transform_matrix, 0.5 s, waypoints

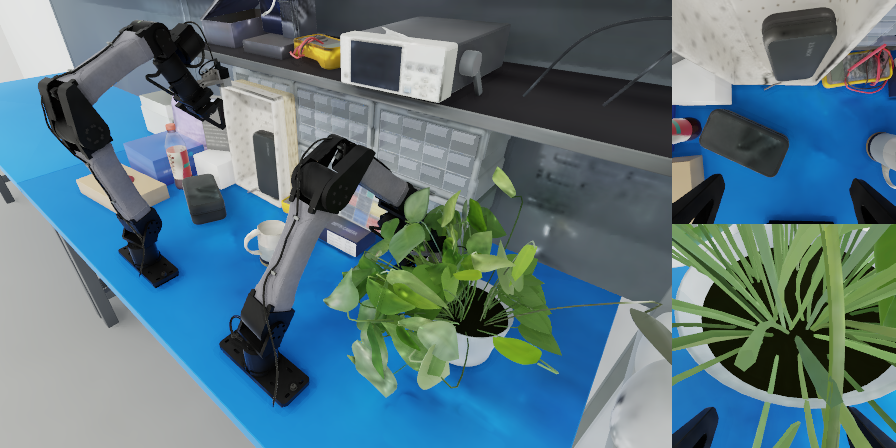R 350 -402 67, -16 -82 -55, -97 22 -4, 92. L 281 267 310, 46 -2 -89, -4 -100 1, 92. Camera -250 -639 663, 62 54 -57, 66 -75 0
right matrix: -0.152 -0.975 -0.163 0.350 -0.532 0.220 -0.818 -0.402 0.833 -0.038 -0.552 0.067; gripper: 0.092
left matrix: 0.888 -0.037 0.459 0.281 -0.030 -0.999 -0.022 0.267 0.460 0.006 -0.888 0.310; gripper: 0.092

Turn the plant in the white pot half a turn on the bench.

right matrix: -0.132 -0.965 -0.227 0.341 -0.512 0.262 -0.818 -0.408 0.849 0.008 -0.529 0.054
left matrix: 0.888 -0.037 0.459 0.281 -0.030 -0.999 -0.023 0.267 0.460 0.006 -0.888 0.311
